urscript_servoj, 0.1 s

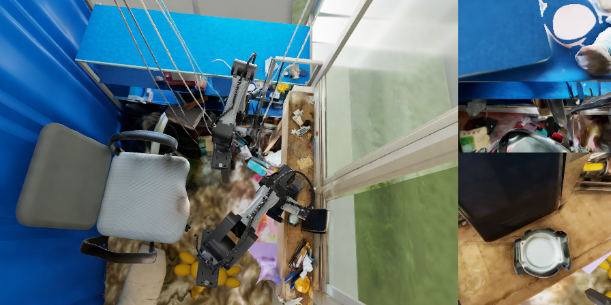R joints 53 104 65 -43 38 79, 286 -20 334, 55 -28 -79, -47 -88 -1, 93. L joints 77 162 37 77 -8 -10, 55 565 61, 2 67 -74, 100 -1 2, 58. Camera 63 -113 1335, -3 29 -96, 99 11 0
servoj([0.9274, 1.8175, 1.1339, -0.7566, 0.6574, 1.3736]) # right
rq_move(0) # right
servoj([1.3493, 2.8193, 0.6383, 1.3396, -0.1315, -0.1726]) # left
rq_move(97) # left

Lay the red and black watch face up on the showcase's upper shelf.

servoj([0.9314, 1.8291, 1.1345, -0.7703, 0.6830, 1.3766]) # right
servoj([1.3589, 2.8208, 0.6345, 1.3782, -0.1424, -0.1515]) # left
rq_move(209) # left
